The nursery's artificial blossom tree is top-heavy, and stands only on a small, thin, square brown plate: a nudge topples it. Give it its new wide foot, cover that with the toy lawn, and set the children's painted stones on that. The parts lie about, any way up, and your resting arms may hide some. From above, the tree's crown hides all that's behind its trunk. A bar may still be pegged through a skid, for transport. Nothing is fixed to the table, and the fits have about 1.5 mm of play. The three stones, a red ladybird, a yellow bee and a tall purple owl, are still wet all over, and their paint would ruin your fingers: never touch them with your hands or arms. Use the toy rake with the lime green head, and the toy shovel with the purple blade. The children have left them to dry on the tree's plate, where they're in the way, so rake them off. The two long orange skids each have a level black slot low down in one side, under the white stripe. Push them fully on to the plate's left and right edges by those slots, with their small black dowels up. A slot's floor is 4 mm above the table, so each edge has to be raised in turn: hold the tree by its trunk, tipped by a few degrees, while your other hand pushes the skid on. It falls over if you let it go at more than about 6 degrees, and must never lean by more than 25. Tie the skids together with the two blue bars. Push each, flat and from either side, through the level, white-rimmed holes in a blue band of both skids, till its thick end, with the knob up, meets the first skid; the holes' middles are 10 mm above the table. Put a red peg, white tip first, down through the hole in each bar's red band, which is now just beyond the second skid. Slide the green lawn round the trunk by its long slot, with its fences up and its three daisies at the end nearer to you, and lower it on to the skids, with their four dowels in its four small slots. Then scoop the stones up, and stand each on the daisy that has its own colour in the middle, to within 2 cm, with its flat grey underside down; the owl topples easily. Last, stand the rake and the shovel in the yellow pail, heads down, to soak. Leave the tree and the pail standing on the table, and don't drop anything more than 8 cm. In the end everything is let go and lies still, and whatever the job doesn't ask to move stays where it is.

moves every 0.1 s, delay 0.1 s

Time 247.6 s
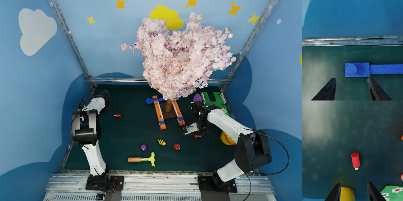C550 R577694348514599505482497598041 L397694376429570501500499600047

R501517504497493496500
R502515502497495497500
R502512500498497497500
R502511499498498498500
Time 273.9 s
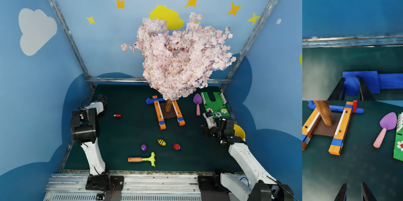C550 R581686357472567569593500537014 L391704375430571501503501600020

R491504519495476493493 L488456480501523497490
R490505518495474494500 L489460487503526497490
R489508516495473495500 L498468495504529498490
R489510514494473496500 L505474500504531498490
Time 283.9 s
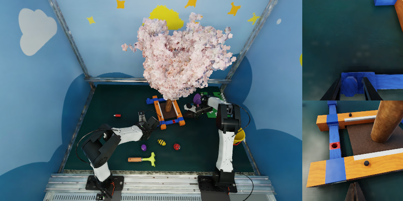C550 R561710389417556498498501600000 L486704368485571569598499522032

L498502499
L498502499
hold
hold
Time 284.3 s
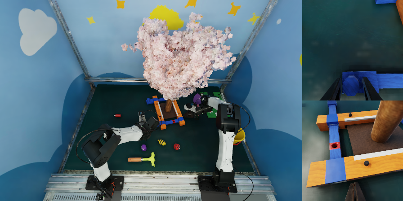C550 R561710389417556498498501600000 L486704368485571569598500521032

hold
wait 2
R496500499 L510500502
R493500498 L518500503
R494500498 L526498506
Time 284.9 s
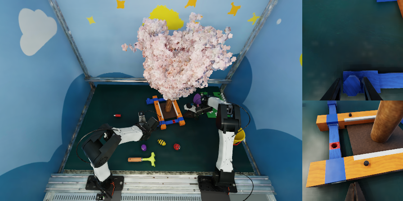C550 R561710389417556499498500600000 L486706367484572568598502521032

R494500497 L532493508502499497500
R496498497 L533492508503498496500
R498498497 L530492507502498496500
R496498497 L527494506502498497500
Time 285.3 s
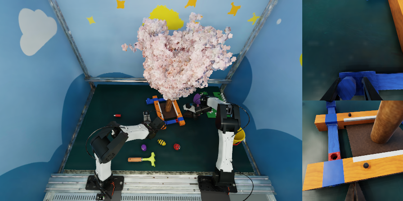C550 R560710390418557499498500600000 L494706369484572568598503521032

R495498496 L525494505501498497500
R494497497 L524495505501498498500
R494496497 L524495505501498498500
R494496497 L518495503501499497500
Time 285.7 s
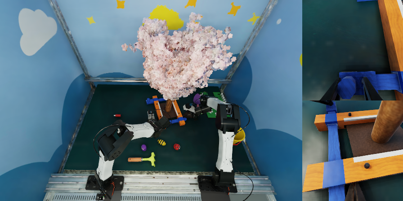C550 R560710389418557499499500600000 L501706371483571568598503522032

R492496497 L515495502501499497500
R491496497 L514494502501499497500
R491495497 L514494503502499497500
R490495496 L516494503502500497500
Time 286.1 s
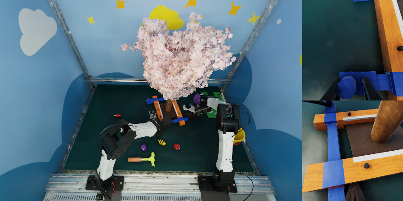C550 R560710389418558499499500600000 L503706371482572567597504523032

R489495496 L519494503502500496500
R489495495 L520494503502500496500
R489495495499498502500 L523494504502501494500
R489495495499498503500 L526493504502501493500
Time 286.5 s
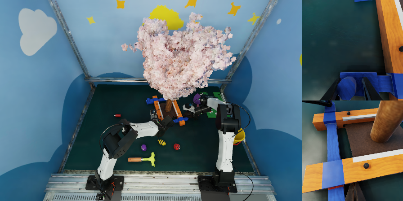C550 R560710390419558500500500600000 L503706372478571567597507524032

R489495495499498503500 L527493505502502492500
R489495495499498503500 L527493505502502491500
R489495495499498503500 L527493504503502490500
R490495496499498503500 L527493504503502490500
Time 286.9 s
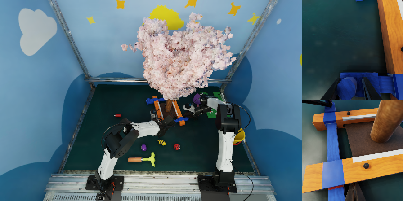C550 R560710390419558500500500600000 L503706372476571566596510525032

R490496496499498503500 L527493504503502490500
R490495496499498503500 L527493505503503490500
R490495496499498503500 L527493505503503490500
R490496496499498503500 L527493504503503489500
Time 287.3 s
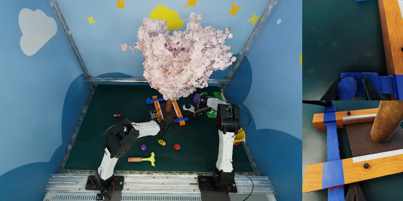C550 R560710390419558500500500600000 L503706372475571566596510525032

R490495496499498503500 L527493504503503489500
R490495496499498503500 L527493504503503489500
R490495496499498503500 L527493504503503489500
R489496495499498503500 L530493505503503489500
R488496495499498503500 L532493506503503489500
R487496495499498503500 L535492506503503489500
R486495495499498503500 L538492507503503489500
R485496494499498503500 L540492508504503488500
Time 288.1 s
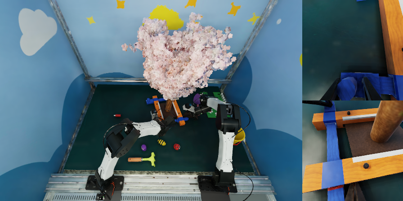C550 R560710390419559500500499600000 L504706372474571566596511526032

R485496492497499503500 L536493506503503489500
R486497492497499504500 L529494503502503491500
R486497492497498504500 L530494504502503490500
R486497492497498504500 L531494504502503490500
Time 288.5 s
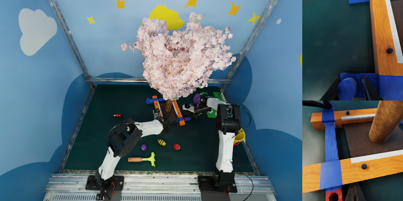C550 R560710390420559502500498600000 L507706373475570567596510525032

R486497492497498504500 L531494504503503489500
R486497492497498504500 L531494504503503488500
R486497492497498504500 L531493503503503488500
R486497492497497504500 L531493503503503488500
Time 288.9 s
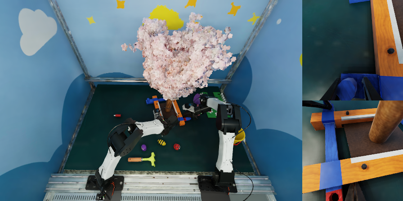C550 R560710390420559502500498600000 L507706373474570566596512526032

R486497492497497504500 L531494503503503488500
R486497492497497504500 L531494503503504487500
R486497492497497504500 L531494503503504487500
R486497492497497504500 L531494503503504487500
R486497492497497504500 L531493503504504488500
R486497492497497504500 L531493503504503488500
R486497492497497504500 L531493504504503488500
R497496494497498504500 L521495502502503491500
R508496496497498504500 L511497501501502494500
R513482495497499504500 L505497499501501496500
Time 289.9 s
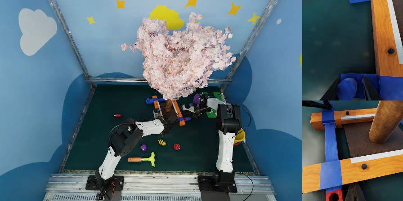C550 R560710390420559502500498600000 L507706373473570566596512526032

R518470495496500504500 L498496497500500499500
R519472496496502504500 L496496497
R527463490498510502500 L498479492
R533454483499517501500 L499463486499501500500
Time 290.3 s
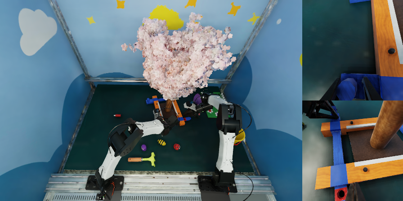C550 R561703388418557498498501600000 L507706373473570566596512526032

R537447478500524500500 L485453483496506502500
R538446483501528500500 L471448483493510503500
R535460491501527500500 L456460487490513505500
R533474498499526500500 L448478489488515508500
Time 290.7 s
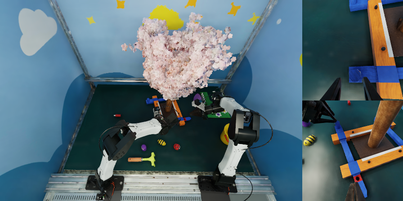C550 R569685378419557515518500598000 L505695369478571567597512519032

R529485503498523500500 L450493492487514510500
R529491507498523499533 L454498492486517510500
R531491510498523498533 L459495493487518508500
R531493512499522497522 L462492494489517506500
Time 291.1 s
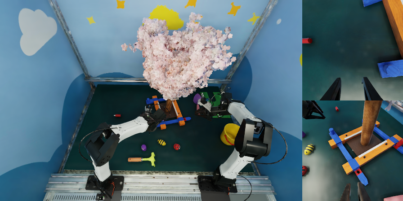C550 R573678375423556529537503593021 L489692368479577560597523505032

R533494515500523497500 L462490496489519506512
R534497516500524496500 L461492496487521507512
R531500516500520496500 L470495496489518506507
R534499521501523496500 L470496495488519506500
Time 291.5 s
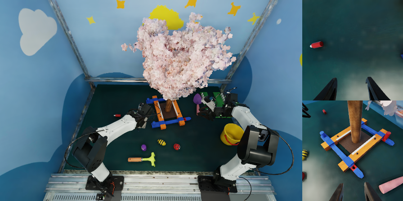C550 R578675376429558541553505585032 L476689368482582555595529489044

R538500525501527496500 L469498494486521507500
R542502528501530496500 L466499494484523508500
R545501533501532495500 L465499496485522508500
R545503537502532495500 L470497497485524508500
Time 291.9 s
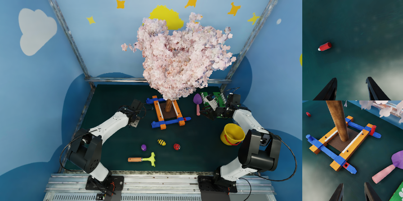C550 R583675379439560552569506572032 L465690369483587547589533470044

R545505538502532495500 L473495500485525508500
R545510542503532495500 L475494504485525507500
R545514547503533495500 L475499504484525508500
R539514541503527496500 L483502499486520506500
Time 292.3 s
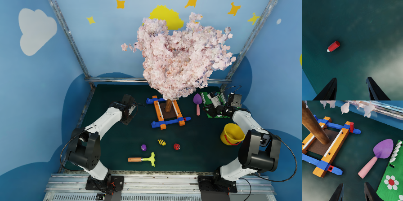C550 R591677387456562565585505552032 L455689372484591539578536448044

R536520542502524496500 L487503497487518505500
R536521544503523496500 L489501497488516504500
R537524549504524496500 L487500501488515504500
R533514542505520496500 L489500499491511502500
